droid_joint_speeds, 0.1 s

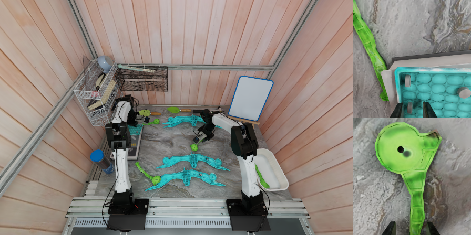R joints 20 132 103 -60 -12 -112, 404 -117 23, -7 21 -98, 74 66 9, 29. L joints 7 143 134 -77 5 103, 496 349 67, 7 -8 -99, -99 11 -8, 20. Camera -128 67 886, 65 -1 -76, 0 -100 1

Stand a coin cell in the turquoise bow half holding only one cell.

[-0.13, -0.30, -0.25, 0.00, 0.04, 0.37, 0.57, 0.01, 0.00, 0.00, 0.00, 0.00, 0.01, 0.77]
